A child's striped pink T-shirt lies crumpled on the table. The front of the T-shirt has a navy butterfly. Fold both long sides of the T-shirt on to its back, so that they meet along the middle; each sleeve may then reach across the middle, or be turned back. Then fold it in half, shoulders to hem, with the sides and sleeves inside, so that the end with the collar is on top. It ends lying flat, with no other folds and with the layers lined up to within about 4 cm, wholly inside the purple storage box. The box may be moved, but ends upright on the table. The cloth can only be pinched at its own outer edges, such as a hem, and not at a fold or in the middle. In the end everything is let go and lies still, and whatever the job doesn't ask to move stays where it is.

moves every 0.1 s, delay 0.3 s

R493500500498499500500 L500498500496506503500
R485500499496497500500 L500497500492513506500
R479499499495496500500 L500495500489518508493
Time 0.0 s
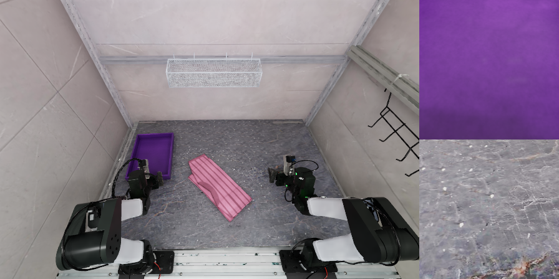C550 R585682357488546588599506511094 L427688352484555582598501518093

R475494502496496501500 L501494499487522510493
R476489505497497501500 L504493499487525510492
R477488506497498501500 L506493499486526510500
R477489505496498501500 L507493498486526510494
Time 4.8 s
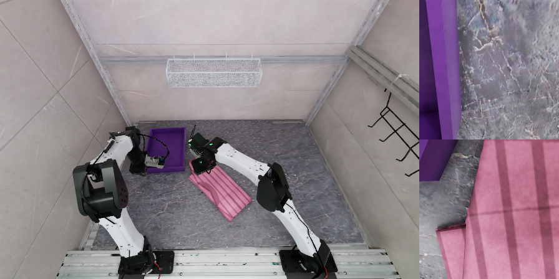C550 R486685355470595512583520552046 L422682353499600504506504400049

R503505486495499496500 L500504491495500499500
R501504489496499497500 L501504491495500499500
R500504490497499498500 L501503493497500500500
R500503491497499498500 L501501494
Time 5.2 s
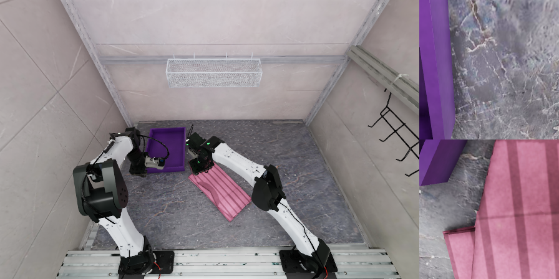C550 R485686355471595509583520552046 L422683352500600502506502400049

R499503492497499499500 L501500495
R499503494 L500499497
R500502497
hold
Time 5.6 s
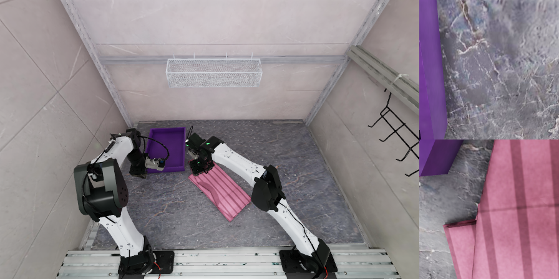C550 R485686353472596507583520552046 L422684350500600500506500400049

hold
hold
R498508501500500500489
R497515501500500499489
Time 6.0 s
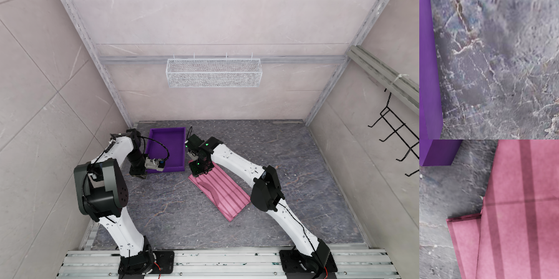C550 R485687352473596505583520552046 L422684350500600499506499400049

R496520501500500499494
R495522501 L500498501
R495520501
R496517502500500499500 L500498501
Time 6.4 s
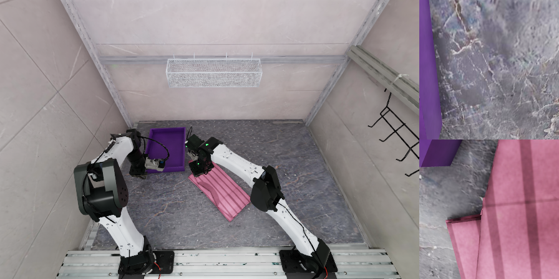C550 R484688352473596505583520552036 L422684350500600499506499400049

R497514502 L500498501
R498514502
R498510502
R498513501
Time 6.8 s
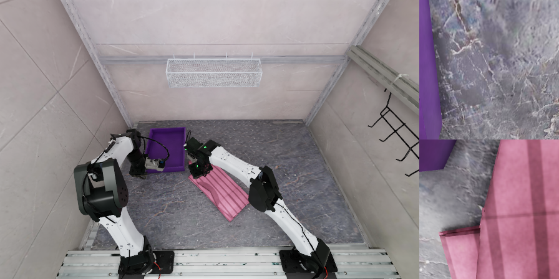C550 R483693352474596504583520552036 L422684350500600499506499400049

R498513501
R499513501501499500492
R499513501501499500492
R498513501500499500488
R496512500500499500492
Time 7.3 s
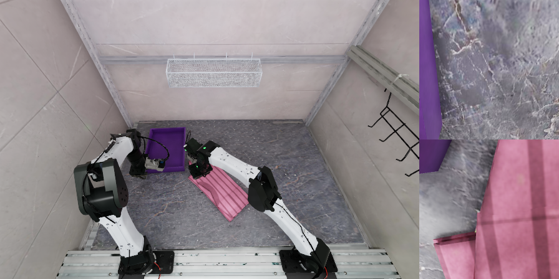C550 R483694352474597504583520552035 L422684350500600499506499400049

R497513500500499500488
R499513501500499499492
R500512501501500499489
R502512502500500498493
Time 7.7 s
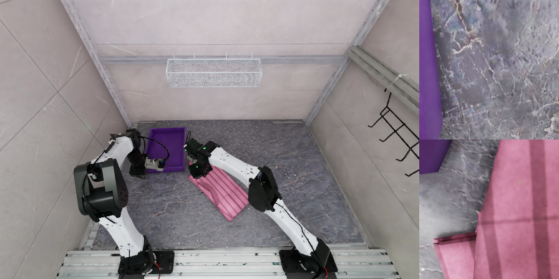C550 R483694352473596504583521552020 L422684350500600499506499400049

R502511502500500498486
R503511502500500498487
R503511502500500498487
R503511502
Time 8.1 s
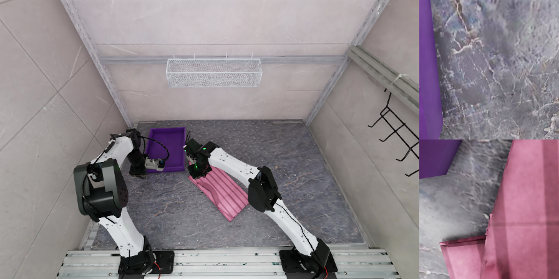C550 R482694352472596504583522552013 L422684350500600499506499400049

R503511501
R503511501
R503511501
R503511501
R503511501
R503511501
R504511501
R503511501
R504511501
R504511501
R504511501
R511498500498503497490
R519485500496505497490
R527472499494508496490
R525472497494507496490
R532460498493509497490 L501500501
R532448499494511499490 L502500501
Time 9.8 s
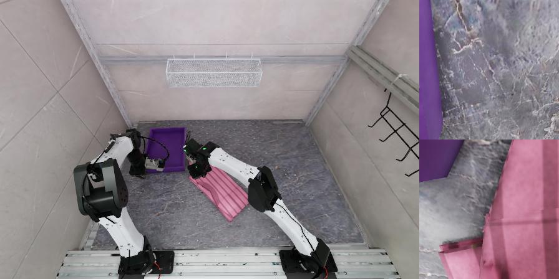C550 R482694352472596504583522552012 L422684350500600499506499400049

R533437498494512501490 L502500502
R526437496496509502490
R526428496499510503490 L504501503
R527421496502512503490 L508502504
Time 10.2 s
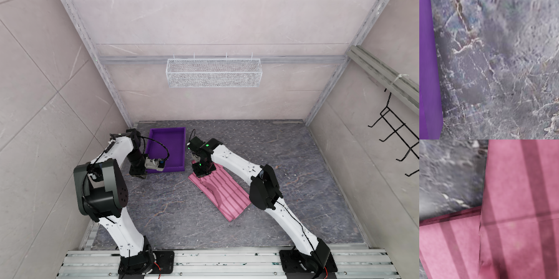C550 R489693352478597499587521544012 L422684350500600499506499400049

R522429495502510503490 L508502504
R527429495502511502490 L510503505
R523446495501508501490 L508504503
R528444495502511500490 L511506504
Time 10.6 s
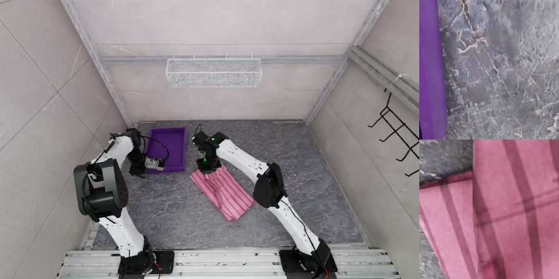C550 R495684352478598497591521535012 L422683351499600501506501400049

R533435496504514500490 L514507506497500499500
R528436495505512501490 L513508504497500499500
R533432494506513501490 L514511505496500499500
R527447493504510501490 L510513501495499499500
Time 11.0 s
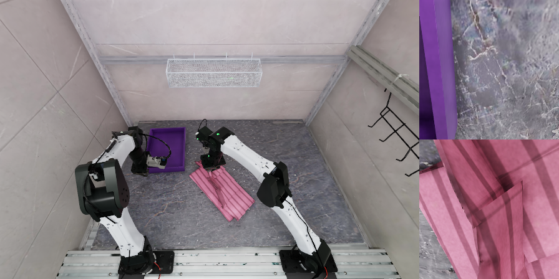C550 R500678352480598498594520528012 L424682353499600502506502400049

R532448492503512501490 L513514504496499499500
R536444493504515503490 L516513506496499499500
R542437493505517504490 L519513507496500499500
R543429494507518508490 L520513509496500499495
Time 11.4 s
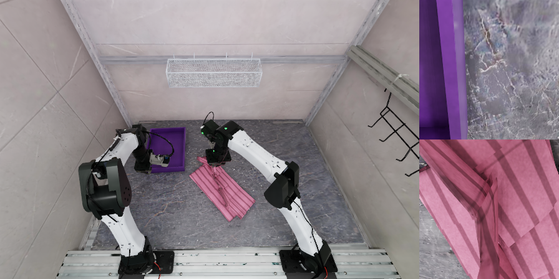C550 R505668352481598503596518519012 L427681355499600503505503400049

R541427495509518510490 L519513507496499499495
R539433494508518511490 L518513507496499499500
R536436495509518512490 L517514506496499499500
R534437496509518513490 L516515506496499499500
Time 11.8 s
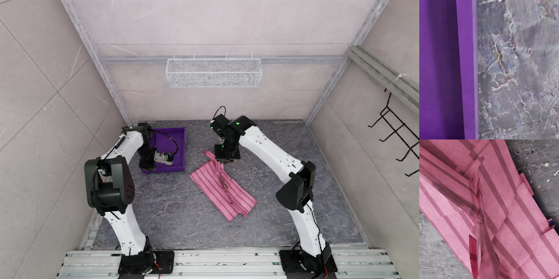C550 R515659351480598507598519506012 L432681358499600503505503400046

R529442496509515512490 L514516503496499499500
R526438497513515514490 L512518502496499499500
R524436498515516515490 L510519501496499499500
R518444496513513513490 L507518501496499499500
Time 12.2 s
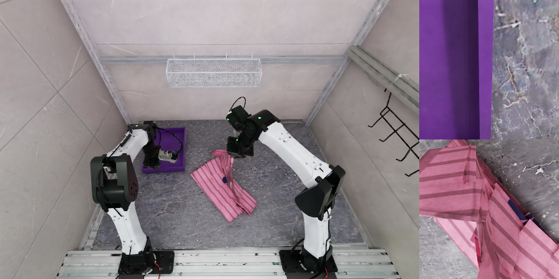C550 R525647352476596516596526491012 L436682361499600503504503400045

R518439500517514513490 L506520501496499499500
R519438502519515513490 L505521501497499499500
R522434504521518514490 L505523501
R524427506524519516490 L505525500
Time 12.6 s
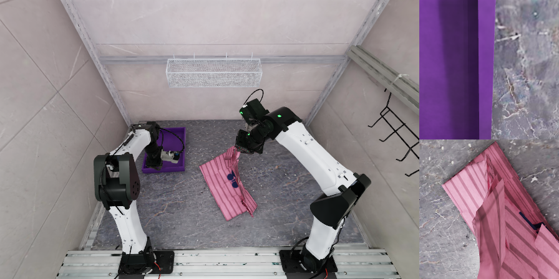C550 R530637352470591528591536481012 L437683361499600501505501400045

R525423507526520517490 L505528498497500499500
R525423506526521517490 L505530495496500499500
R525423507526521517490 L505531495495500499500
R526423507527521517490 L505530496496500499500
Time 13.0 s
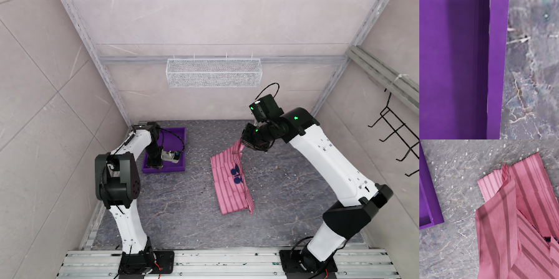C550 R534626354468584544585546474012 L437685362499600503505503400045

R527422506527521517490 L505530496496500499500
R527420505527521517490 L505529496496500499500
R523431502523516514490 L505526496496500499495
R523429501524516513490 L505525496496500499495
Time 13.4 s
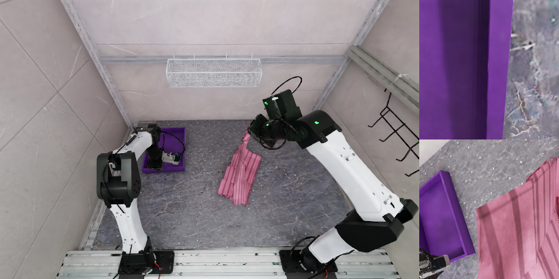C550 R539614356469571563575559470012 L437689362499600502505502400045

R523425499526516512490 L505525494496500499500
R520431496523513511490 L505523494496500499494
R519422494526514509490 L505522493495500499494
R518429491522511509490 L505520494495500499500
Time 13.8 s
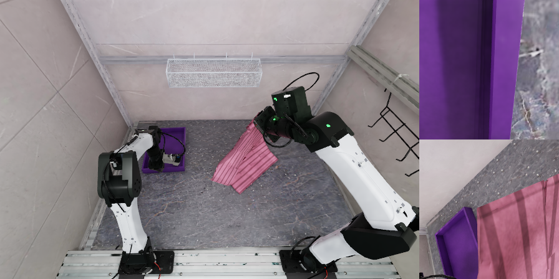C550 R543604360475560576566568468012 L437691362499600503505503400041

R518419491526513508490 L505520494495500499500
R518431491522510508490 L505520494496500499500
R517439491519508507490 L505519494496500499500
R517435492521510505490 L505516494496500499492
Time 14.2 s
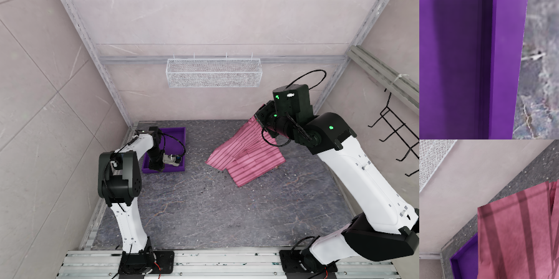C550 R544596361482550585562573471012 L437692362499600502505502400035

R517424492525513504490 L504510496497500500492
R515428492523511504490 L503504499
R518439491519510504490 L501501499
R521437492520512503490 L501500499500500499493
